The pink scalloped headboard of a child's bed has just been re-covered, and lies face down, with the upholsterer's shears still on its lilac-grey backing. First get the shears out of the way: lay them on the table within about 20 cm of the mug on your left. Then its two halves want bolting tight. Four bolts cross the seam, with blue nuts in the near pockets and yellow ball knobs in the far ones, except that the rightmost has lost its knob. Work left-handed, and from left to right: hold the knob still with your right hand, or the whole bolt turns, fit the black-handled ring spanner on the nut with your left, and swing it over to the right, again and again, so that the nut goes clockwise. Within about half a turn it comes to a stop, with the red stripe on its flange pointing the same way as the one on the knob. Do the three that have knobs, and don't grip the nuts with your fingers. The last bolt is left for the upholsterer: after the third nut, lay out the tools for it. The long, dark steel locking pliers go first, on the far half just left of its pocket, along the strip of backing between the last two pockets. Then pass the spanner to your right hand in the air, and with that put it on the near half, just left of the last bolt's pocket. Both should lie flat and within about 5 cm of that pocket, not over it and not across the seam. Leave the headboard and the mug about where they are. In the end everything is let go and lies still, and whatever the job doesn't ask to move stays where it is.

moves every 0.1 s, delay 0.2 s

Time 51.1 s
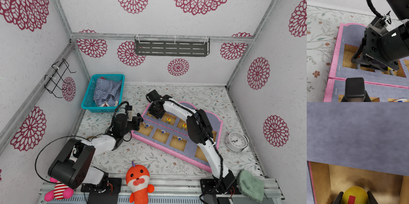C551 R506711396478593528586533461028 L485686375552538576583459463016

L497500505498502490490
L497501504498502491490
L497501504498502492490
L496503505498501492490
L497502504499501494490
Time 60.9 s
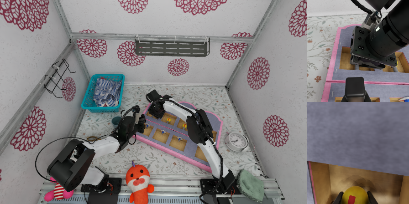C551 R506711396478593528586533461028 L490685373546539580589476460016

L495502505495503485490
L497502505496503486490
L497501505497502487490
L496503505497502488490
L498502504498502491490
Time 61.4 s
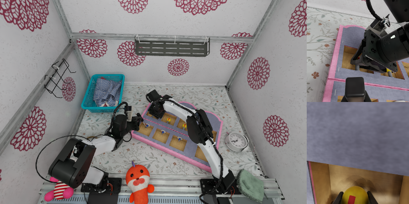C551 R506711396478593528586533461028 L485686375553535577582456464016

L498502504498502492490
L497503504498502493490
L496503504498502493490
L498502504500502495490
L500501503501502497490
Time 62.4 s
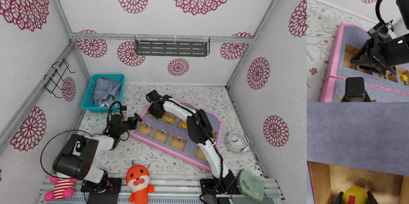C551 R506711396478593528586533461028 L482688376557533575576444467016

L500500502
hold
hold
hold
L500500502500500502490
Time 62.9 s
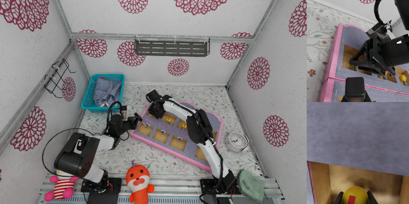C551 R506711396478593528586533461028 L483688377559531575575443465016

L501500503499500503490
L502497506500500504490
L503495508500500504490
L504495509501499504490
L505494509502499504490
L506496508503499504490
L507498507503499504490
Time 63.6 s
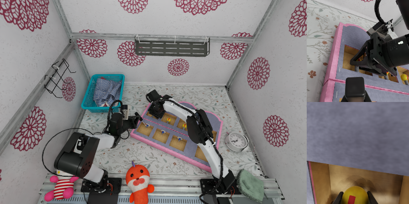C551 R506711396478593528586533461028 L484688378559534574576445465016

L505497506503499503490
L503497504502499502490
L501498503
L502498503
L502498503
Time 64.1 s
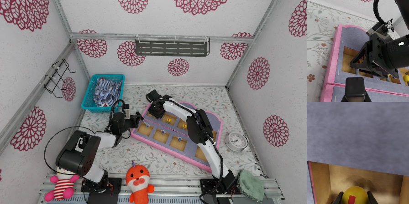C551 R506711396478593528586533461028 L485688379558534574577448464016

L502498503
L501498502
hold
hold
L500499501
L500499501
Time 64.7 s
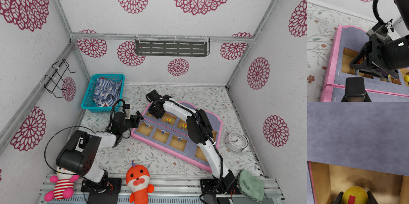C551 R506711396478593528586533461028 L485688379557534575578449464016

L500499501
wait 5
L499500500502497506490
L497502499504496511490
L499501497506495518490
L500502495507496522490
L502501495508495525490
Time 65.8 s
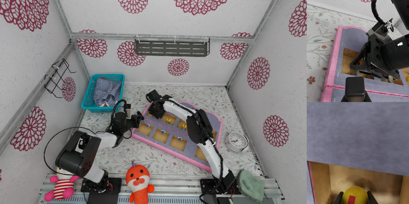C551 R506711396478593528586533461028 L487687379554535577581455463016

L503500494509496527490
L504500494509495527490
L503500494510495527490
L503500494510495527490
L504500494510496526490
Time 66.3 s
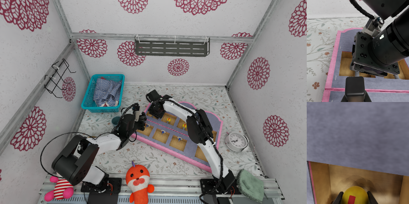C551 R506711396478593528586533461028 L493684376543537582590486459016

L504501494510496526490
L505500494510496526490
L505501495511496526490
L505501495511496525490
L506501495512496525490
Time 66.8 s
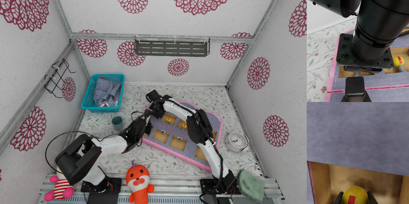C551 R506711396478593528586533461028 L500684372533537587589518459016

L506502495512496525490
L507503494512496524490
L507504494512497524490
L508507493509499520490
L509510493506500515490
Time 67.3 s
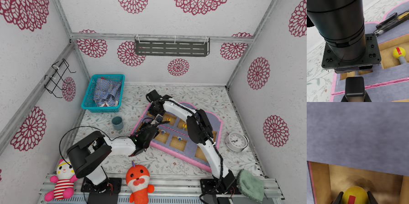C551 R506711396478593528586533461028 L507687369522533592579549463016

L505508495503500510490
L499503498498501498490
L493500500492502488490
L490498501492501485490
L489498501492500486490
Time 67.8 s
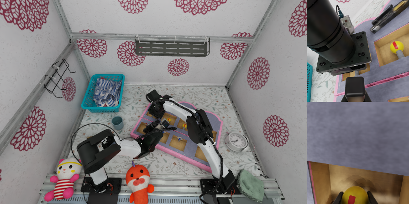C551 R506711396478593528586533461028 L509688368519531593573559466015

L491500499495500490490
L492503495496500494490
L493504492496500496490
L493505489497500498490
L493505487
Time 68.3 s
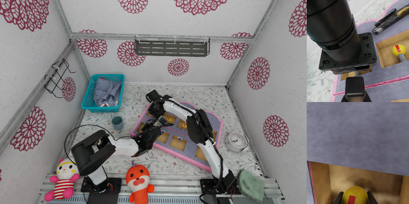C551 R506711396478593528586533461028 L507687369521533592578551464016

L492505489
L493503491499501499490
L494501492500502498490
L494502493
L494502494
